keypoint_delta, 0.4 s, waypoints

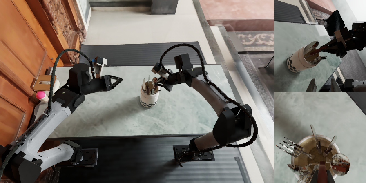R 117 696 468, -66 71 26, 40 4 91, 12. L -77 585 408, 80 34 49, 56 -72 -41, 23. Camera 892, 1 86 51, 100 -1 0

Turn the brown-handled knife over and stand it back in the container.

R500499498493501484509501518 L500500500502497498497503502
